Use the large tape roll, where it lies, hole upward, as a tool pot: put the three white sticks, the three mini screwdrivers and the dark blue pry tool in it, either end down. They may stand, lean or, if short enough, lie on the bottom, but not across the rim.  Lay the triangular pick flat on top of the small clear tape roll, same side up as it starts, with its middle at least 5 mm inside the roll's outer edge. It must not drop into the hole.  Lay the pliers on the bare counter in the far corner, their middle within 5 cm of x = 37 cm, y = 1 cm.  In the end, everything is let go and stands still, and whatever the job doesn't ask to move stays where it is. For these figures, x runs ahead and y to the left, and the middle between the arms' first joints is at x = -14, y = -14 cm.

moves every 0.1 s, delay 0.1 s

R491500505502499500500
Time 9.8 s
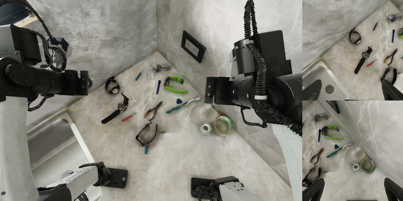C566 R548609300507588547599498489094 L433606309504589546600500492094

R482499511503499501500
R462508520505495502500
R449516529507492502500
R438528533507490502491
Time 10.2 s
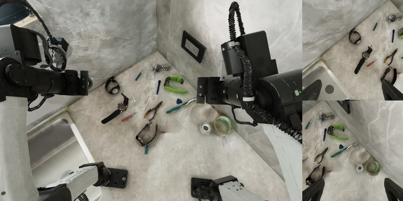C566 R539610302502587548600500496094 L433606309504589546600500492094

R434533536507491502491
R432536537508491503475
R431536537508492503480
R431535537509492503467
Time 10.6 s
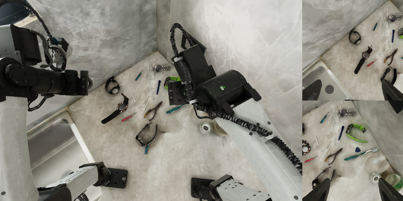C566 R517624309494588548599501512071 L433606309504589546600500492094

R430535537509491503477
R431537536508491503469
R431539535508491503480
R431541534508490503481
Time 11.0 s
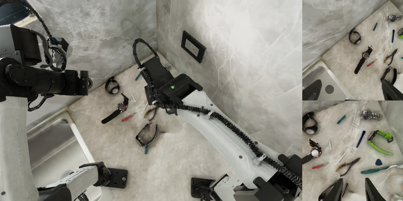C566 R495640317486587548597501525030 L433606309504589546600500492094

R430539534508489504490
R436539532509489505495
R440538532509489506500
R453536525508491505500
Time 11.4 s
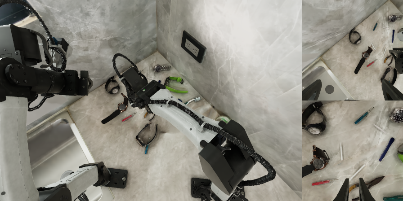C566 R477660323482587546594500535016 L433606309504589546600500492094

R464536519506494504500
R475526513505496503500
R483519508503497502500
R488510505503497502500
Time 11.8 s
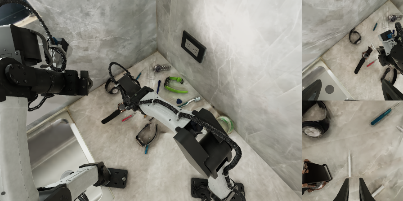C566 R469673327479586547592501539016 L433606309504589546600500492094

R492507503502498501500
R493505501
R494506500
R495507499
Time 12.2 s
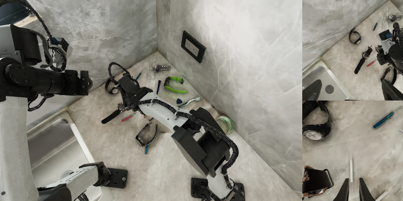C566 R468673328478585548592502539016 L433606309504589546600500492094

R495507500
R496506499
R498505500
hold
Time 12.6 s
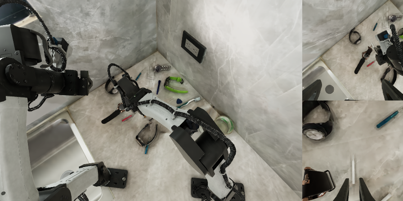C566 R467674328477585548591501540016 L433606309504589546600500492094

hold
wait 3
R500501500499500499500
R498502499498499499500
R498504500
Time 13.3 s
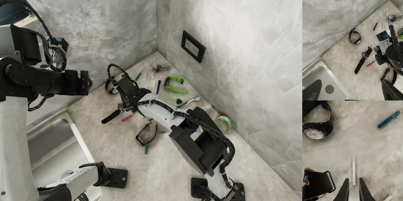C566 R467675328477585548591501541016 L433606309504589546600500492094

R498504500498500498500
R497501501
R497498501
R497494501
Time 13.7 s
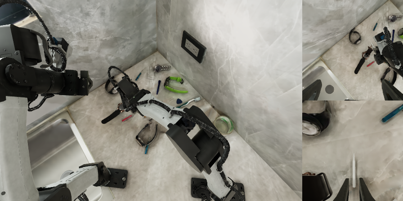C566 R467679327479586546591500541016 L433606309504589546600500492094

R498492502
R498492502
R498492502
R498492502
R498492503
R499493502
R500496500
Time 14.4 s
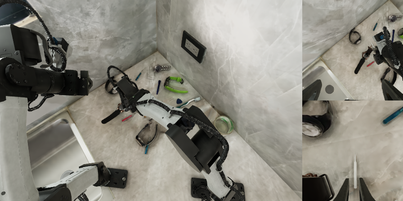C566 R466678327478586546591500542016 L433606309504589546600500492094

R502499499
R502500499
hold
hold
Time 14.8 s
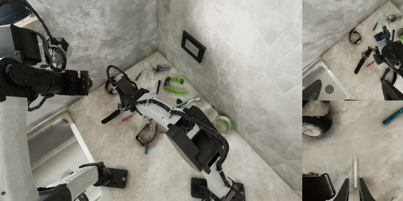C566 R466678327479586546591500542016 L433606309504589546600500492094

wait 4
R501501500
R501503500500500499500
R502506499
R503509499499500499500
R503511498498499498500
R503513498
R503514498498500498500
